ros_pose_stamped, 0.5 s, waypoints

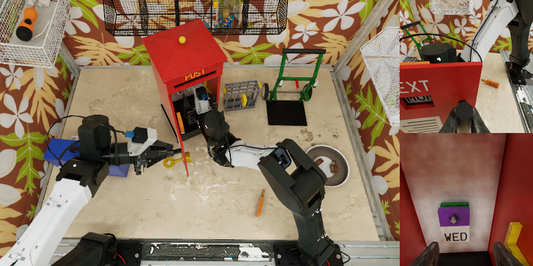R 487 47 172, 92 39 -1, 39 -92 0, 60. L 246 102 256, 17 -96 -21, -99 -17 0, 17. Camera -5 10 855, 45 2 -89, 1 -100 -2
right_pose: {position: {x: 0.4867, y: 0.0466, z: 0.1720}, orientation: {x: -0.696, y: -0.140, z: -0.691, w: 0.139}}
right_gripper: {position: 0.0604}
left_pose: {position: {x: 0.2463, y: 0.1024, z: 0.2562}, orientation: {x: 0.594, y: -0.502, z: 0.481, w: 0.405}}
left_gripper: {position: 0.0166}

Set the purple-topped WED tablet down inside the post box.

right_pose: {position: {x: 0.4852, y: 0.0542, z: 0.1739}, orientation: {x: -0.690, y: -0.151, z: -0.691, w: 0.152}}
right_gripper: {position: 0.0600}
left_pose: {position: {x: 0.2463, y: 0.1022, z: 0.2562}, orientation: {x: 0.594, y: -0.502, z: 0.481, w: 0.405}}
left_gripper: {position: 0.0105}
